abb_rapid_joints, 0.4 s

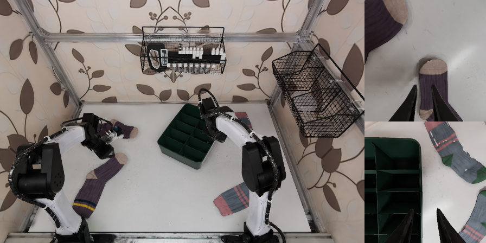R joints 20 111 90 -54 19 47, 421 -209 123, 35 -21 -91, -50 -87 1, 42. L joints 2 104 69 -45 13 46, 364 283 63, 18 -22 -96, -71 -70 3, 28. Camera -139 -60 892, 64 1 -77, 1 -100 -1
T_ROB_R: MoveAbsJ [20.2,110.9,90.4,-53.8,19.0,47.3], vmax, fine, tool0;
T_ROB_R: g_MoveTo 42.1;
T_ROB_L: MoveAbsJ [2.1,103.8,68.8,-44.6,13.4,46.1], vmax, fine, tool0;
T_ROB_L: g_MoveTo 27.8;

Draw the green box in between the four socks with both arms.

T_ROB_R: g_MoveTo 42.6;
T_ROB_L: MoveAbsJ [-6.3,110.5,83.8,-46.4,11.9,32.5], vmax, fine, tool0;
T_ROB_L: g_MoveTo 29.0;
